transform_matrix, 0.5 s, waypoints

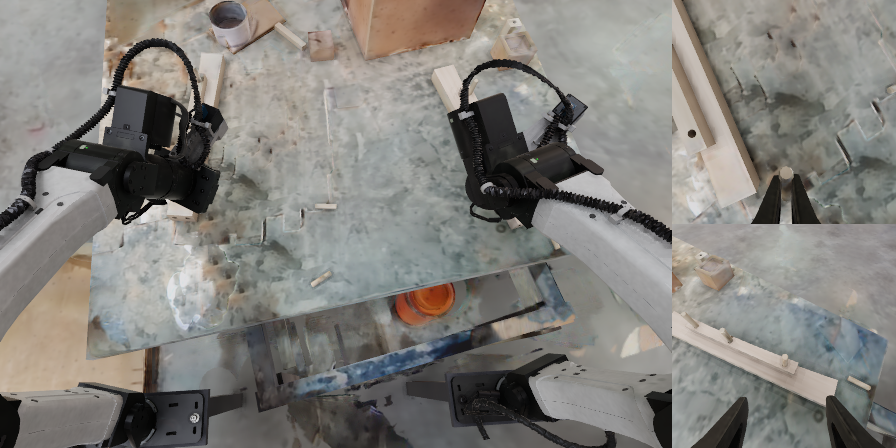R 342 -313 177, 52 -62 -59, -77 -64 0, 56. L 354 183 111, 38 -25 -89, -49 -87 3, 8. Camera 42 14 708, 36 -5 -93, -6 -100 4
right matrix: 0.380 -0.768 0.516 0.342 -0.451 -0.641 -0.621 -0.313 0.808 0.003 -0.589 0.177; gripper: 0.056
left matrix: 0.781 -0.493 0.382 0.354 -0.427 -0.869 -0.250 0.183 0.456 0.032 -0.890 0.111; gripper: 0.008

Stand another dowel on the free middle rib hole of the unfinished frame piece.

right matrix: 0.381 -0.768 0.516 0.342 -0.450 -0.641 -0.622 -0.313 0.808 0.004 -0.590 0.177
left matrix: 0.501 -0.567 0.653 0.434 -0.353 -0.823 -0.445 0.201 0.790 -0.008 -0.613 0.141; gripper: 0.003
